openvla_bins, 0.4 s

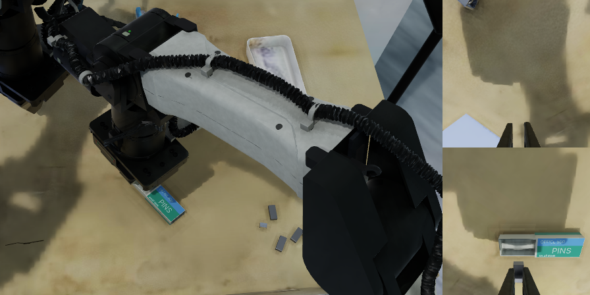R -104 32 736, -13 47 87, 68 68 -27, 8. L -242 -58 746, -12 47 88, 83 54 -17, 11. Camera 703, 14 -50 -85

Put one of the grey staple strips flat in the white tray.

128 128 128 129 128 128 2 128 128 128 128 128 128 28
